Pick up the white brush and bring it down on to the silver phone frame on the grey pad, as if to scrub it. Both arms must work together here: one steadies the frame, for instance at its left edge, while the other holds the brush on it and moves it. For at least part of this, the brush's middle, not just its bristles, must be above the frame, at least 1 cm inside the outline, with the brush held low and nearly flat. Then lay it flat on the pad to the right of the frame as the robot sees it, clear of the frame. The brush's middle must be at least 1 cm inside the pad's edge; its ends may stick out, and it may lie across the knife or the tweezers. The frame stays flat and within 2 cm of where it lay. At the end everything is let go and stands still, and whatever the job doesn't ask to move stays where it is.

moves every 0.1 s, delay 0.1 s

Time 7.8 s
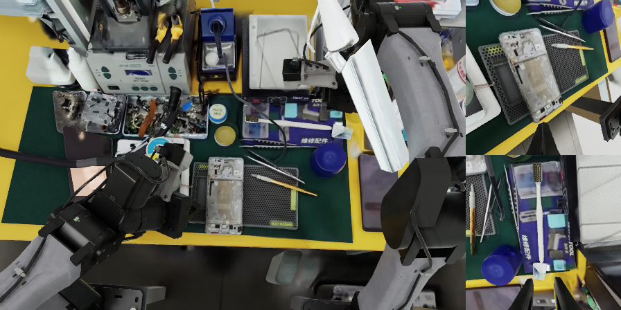C573 R541673331478597501511502599024 L484681280560577520578448466000

R495531497497497501500 L511505503502500495500
R496526497498498501500 L510503502502500495500
R496523495497498501500 L508503501501500496500
R496518495497498501500 L507501502501500496500
R496516494496498501500 L506501502501500497500
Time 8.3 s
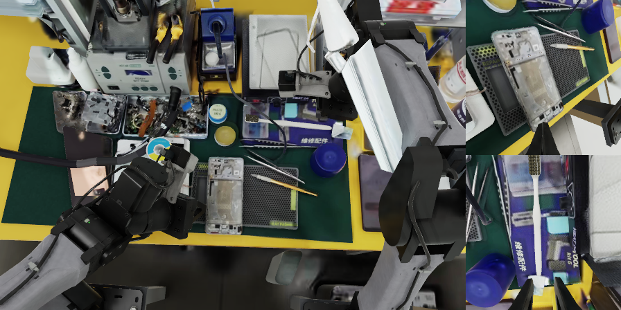C573 R541682331478598502510501599024 L486684281562576521577446465000

R496516493496498501500 L505502501501500497500
R496517491495498501500 L505503500
R496518490495498501500 L505503500
R496517490495498501500 L505503500
R496514491495498501500 L505501501
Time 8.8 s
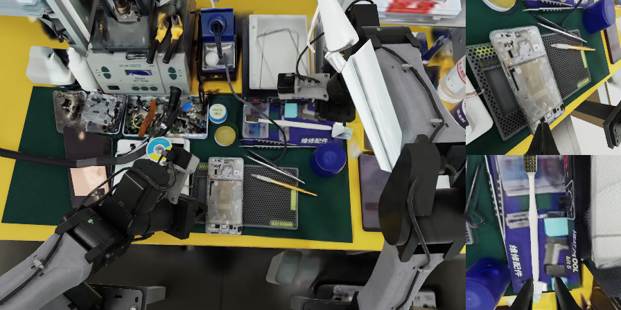C573 R541685332478597503510499599024 L486686281563575521576446465000

R496511491495498501500 L504500501
R496510491495498501500 L503499500
R496509490494498501500 L503499500
R496509489494498501500 L503499500
R496509489494498501500 L502499500
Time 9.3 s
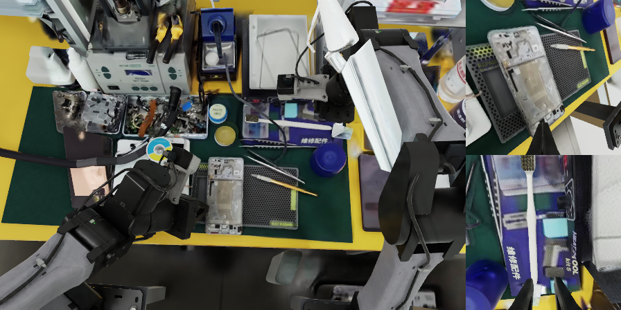C573 R541687332478597503510499599024 L487686281564574521576445465000

R496507489494498501500
R497504490495499501500
R498502492496499501500
R499500494497500501500
R498500495
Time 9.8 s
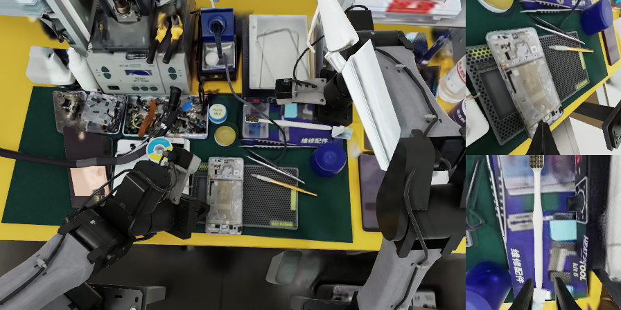C573 R540689330478598499508502600024 L487686281564574522575444465000

R498500497
hold
hold
hold
hold
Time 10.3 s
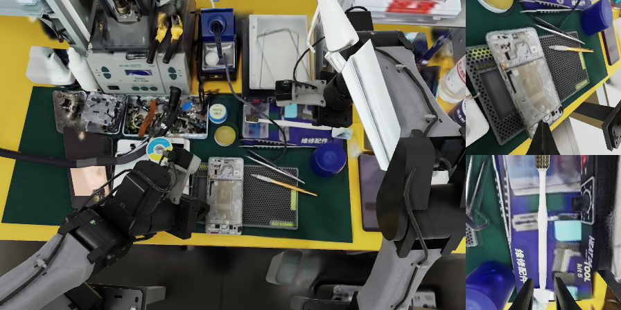C573 R540689329477597498508504600024 L487686281564574522575444465000

hold
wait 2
R501504500 L501505499
R502508499 L501510498
R502513499 L501517498
R502514503 L502519499
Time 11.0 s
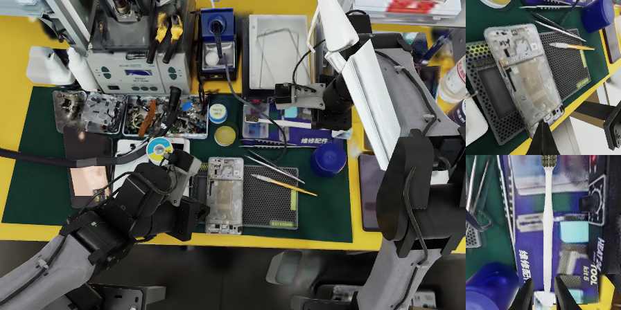C573 R540690327477597495508507599024 L487688280564574521575444465000

R502512508504501500500 L502515501
R502511510505501500500 L503510504
R502510511505501500500 L503507507503499499500
R502509510504501500500 L503508506
R502508510504500500500 L502508505
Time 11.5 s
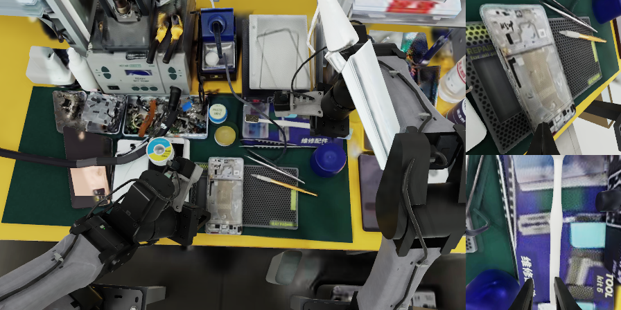C573 R540695326477597495508507599024 L488694279564574519575444465000

R502508509504500500500 L501508505
R502507509504501500500 L501507505
R502509508504501500500 L501507505
R503509508504501500500 L500505505
R502508508504500500500 L499505504
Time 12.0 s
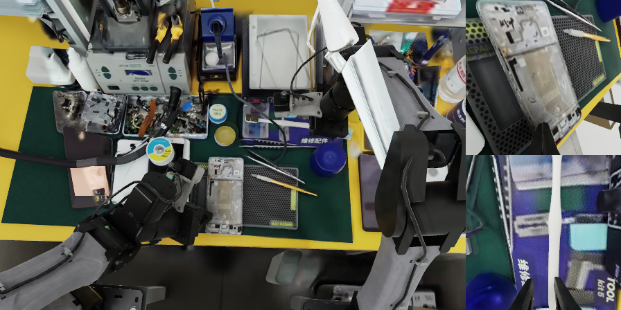C573 R540696326477597495508507599024 L488696279565573520574444464000

R503508508503501500500 L498505503
R503508508503501500500 L497505502
R502508508503501500500 L497505502
R502508508503501500500 L497505502
R502508508503501500500 L497505501
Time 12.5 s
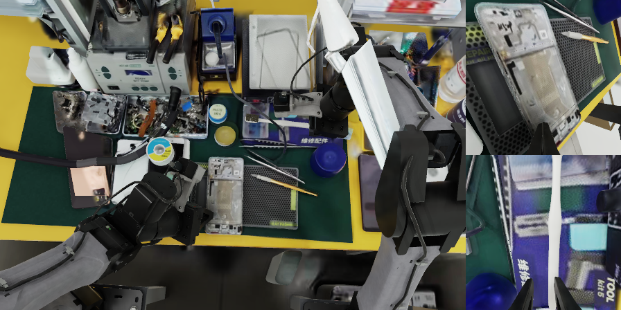C573 R540696326477597495508507599024 L489696280566572521574444463000

R502508508503500500500 L497504501
R502508508503500500500 L497504500
R502508508503501500500 L497504500
R502508508503501500500 L497504500
R502508508503501500500 L497504500
R502508508503500500500 L497504500
R503502508503500500500 L497504500
R502496509503501500500 L497504500
R502490509503501500500 L497504500
R503484509503501500500 L497504500
R503484509503500500500 L497504500
R503485509504500500500 L497504500
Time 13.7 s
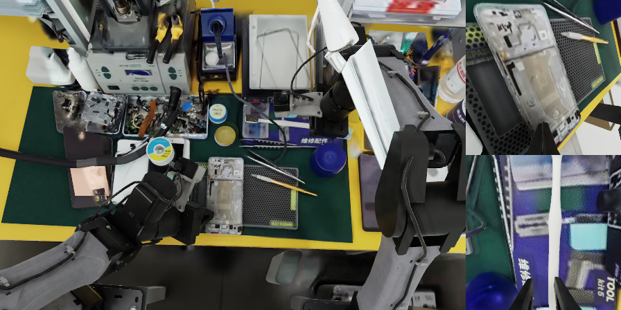C573 R540696326477597495508507599024 L489697280566572521574443463000

R502487509504501500500 L497504500
R502488509504501500500 L497504500
R503488509504501500500 L497504500
R503488509504500500500 L497504500
R502489509504500500500 L497504500
R501491507503500500500 L497504500
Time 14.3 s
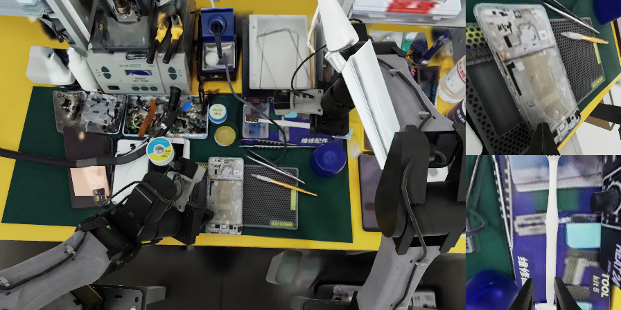C573 R540694327477597495508507599024 L489697280566572521574443463000

R501494504 L497504500
R501495502 L497504500
R500496501 L497504500
R500497501 L497504500
R500497501 L497504500
R500497501 L497504500
R500497501 L497504500
R500497501 L497504500
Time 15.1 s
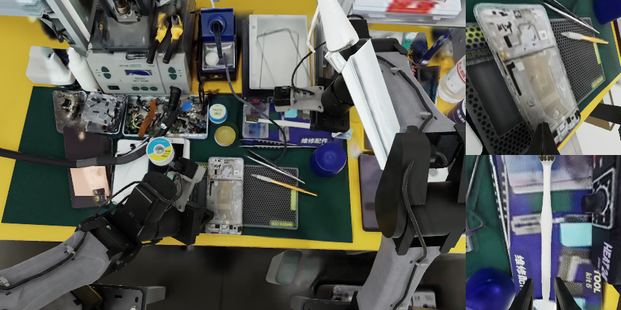C573 R540693328477597497508505600024 L489697280566572521574443463000

L497504500
L497504500
L497504500
L497504500
R501504501500500500515 L497504500
R502508501500500500515 L497504500
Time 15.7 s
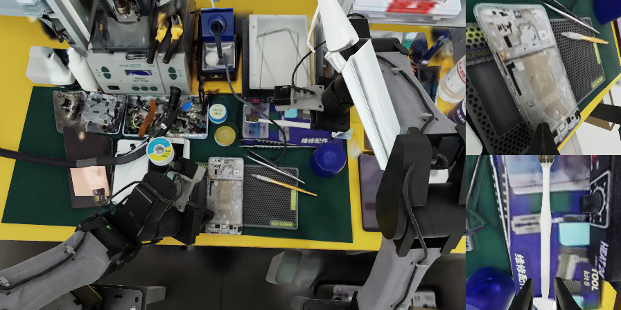C573 R539692329477597497508505600027 L489697280566572521574443463000

R502511501500500500508 L497504500
R503514501 L497504500
R503515502 L497504500
R503517501 L497504500
R503519499 L497504500
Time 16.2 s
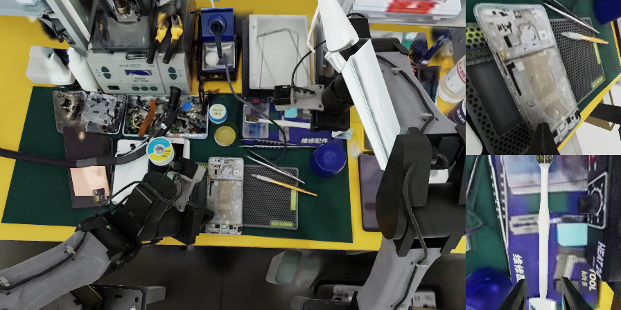C573 R539692329477597498507503600038 L489697280566572521574443463000

R503521498 L497504500
R503523497 L497504500
R503522496 L497504500
R503521496 L497504500
R503521495497501500500 L497504500
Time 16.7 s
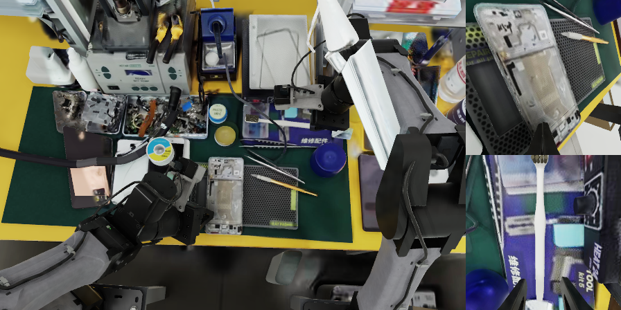C573 R539693330477597500507502600038 L489697280566572521574443463000

R503520495497502500500 L497504500
R503520495497502500500 L497504500
R503517496497501500500 L497504500
R502513498 L497504500
R501509499 L497504500
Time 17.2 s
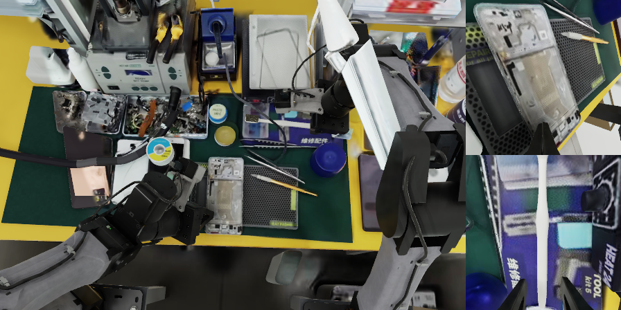C573 R540696329477597499508503600038 L489697280566572521574443463000

R500504498 L497504500
R500501499 L497504500
L497504500
L497504500
L497504500
R500501499500500500462 L497504500
R500502499500500500463 L497504500
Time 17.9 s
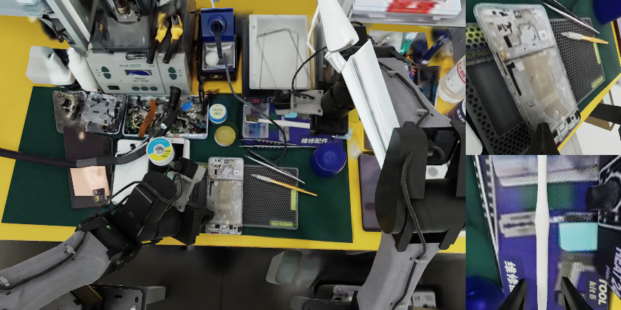C573 R540698329477597498508504600015 L489697280566572521574443463000

R500502498499500500485 L497504500
R500501499499500500491 L497504500
R500501499500500500491 L497504500
R500501499500500500491 L497504500
L497504500
L497504500
L497504500
L497504500
L497504500
L497504500
L497504500
L497504500
L497504500
L497504500
L497504500
L497504500
L497504500
R500494499 L497504500
R500487499 L497504500
R500476498500502499491 L497504500
R500465498500503499491 L497504500
R501458495500509499491 L497504500
R502450497503516499491 L497504500
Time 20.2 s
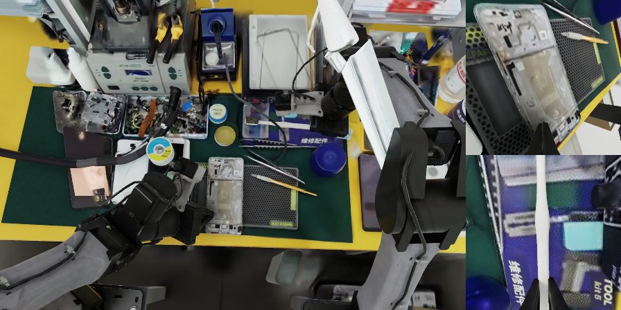C573 R540698328477597496510507599010 L489697280566572521574443463000

R504448498505522499491 L497504500
R505452495506526498491 L497504500
R506462488503528498491 L497504500
R507470486502530498491 L497504500
R507473488503530497491 L497504500
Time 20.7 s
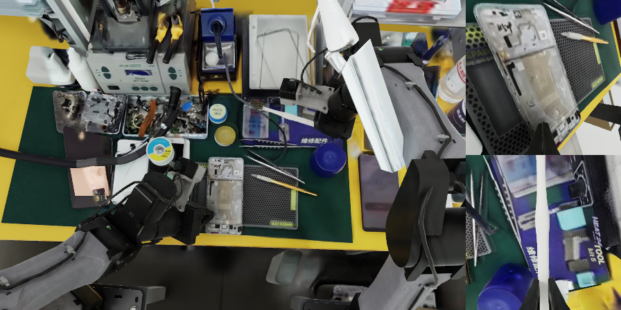C573 R541686324477597503534505594010 L489697280566572521574443463000

R507474489505531497491 L497504500
R506475488506531496491 L497504500
R505477488506530496491 L497504500
R505479487506530496491 L497504500
R504480487507530496491 L497504500
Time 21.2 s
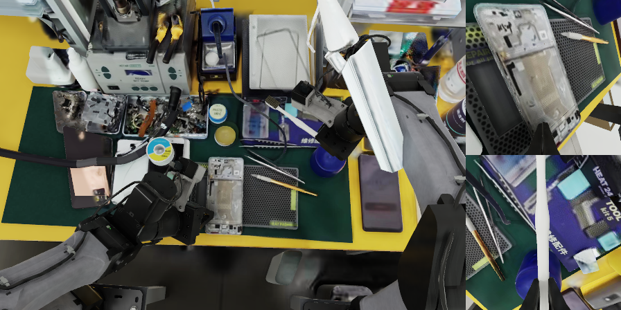C573 R543683315482598507565506576010 L489697280566572521574443463000

R502481482507530496491 L497504500
R502481478507530496491 L497504500
R502482474507526497491 L497504500
R501484470506521497491 L497504500
R501486470506517497491 L497504500
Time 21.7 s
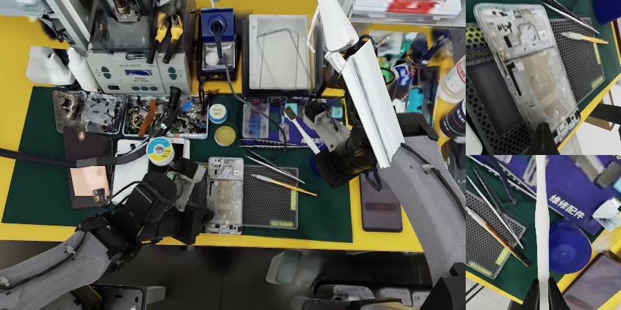C573 R544682301488599511586505551010 L489697280566572521574443463000

R498487468505513497491 L497504500
R497489467505511496491 L497504500
R496490465504510496491 L497504500
R489492465502509497491 L497504500
R483494467501508497491 L497504500
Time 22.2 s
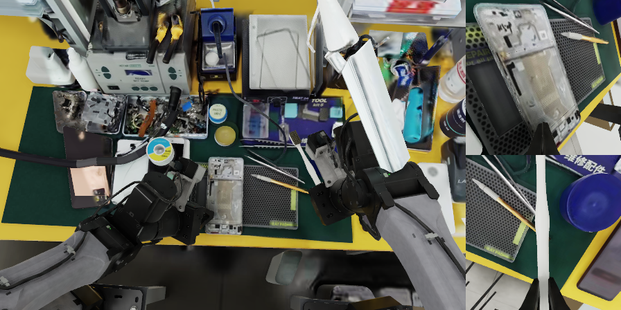C573 R541681286490599514592503540010 L489697280566572521574443463000

R479496470501507498491 L497504500
R475497477501507498491 L497504500
R470497485501507499491 L497504500
R467497492502506499491 L497504500
R465500497502506499491 L497504500
